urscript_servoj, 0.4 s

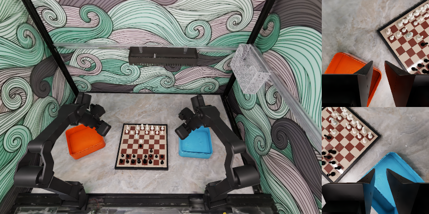R joints 11 87 69 -51 -12 -29, 327 -201 152, 30 28 -91, 67 -74 -1, 21. L joints -3 87 70 -52 13 30, 337 249 154, 34 -24 -91, -57 -82 0, 22. Camera -140 -52 867, 65 -2 -76, 0 -100 2
servoj([0.2001, 1.5166, 1.2073, -0.8952, -0.2157, -0.4980]) # right
rq_move(192) # right
servoj([-0.0517, 1.5149, 1.2186, -0.9125, 0.2239, 0.5158]) # left
rq_move(189) # left

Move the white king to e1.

rq_move(188) # right
servoj([-0.0043, 1.4835, 1.1800, -0.8964, 0.2331, 0.5161]) # left
